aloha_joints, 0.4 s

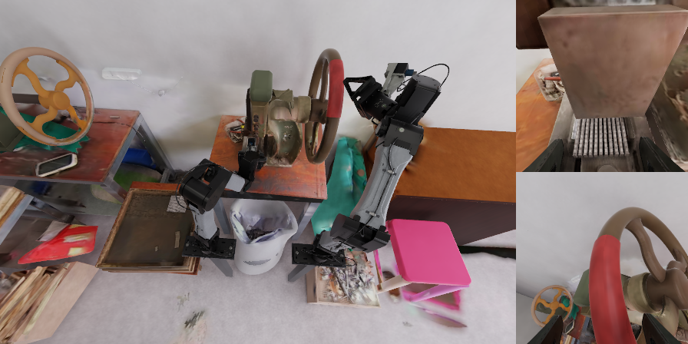R joints -22 80 108 -40 -53 40, 363 -221 521, 85 51 -13, 25 -60 -76, 73. L joints -28 100 37 42 -25 -8, 423 79 115, 95 -2 -33, -2 -100 -1, 67. Camera -193 18 916, 53 3 -85, 7 -100 1
[-0.482, 1.747, 0.638, 0.741, -0.438, -0.148, 0.73, -0.385, 1.403, 1.892, -0.696, -0.916, 0.704, 0.79]

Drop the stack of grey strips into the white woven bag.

[-0.482, 1.750, 0.640, 0.746, -0.430, -0.148, 0.32, -0.385, 1.403, 1.892, -0.696, -0.916, 0.703, 0.80]
